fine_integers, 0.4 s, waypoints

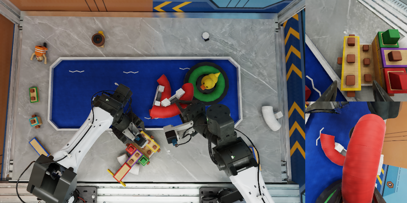R 348 -104 180, 51 56 -65, 65 25 72, 40. L 247 40 55, -48 -52 -71, -75 66 2, 58. Camera 301 -10 860, 10 -1 -100, 1 -100 1
34768,-10446,17989,13653,23407,12149,3965,24652,3950,5504,9952,-21754,3871,5755

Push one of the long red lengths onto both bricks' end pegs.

34768,-10447,17990,13660,23396,12147,0,23916,2512,4026,9882,-21748,4126,5706
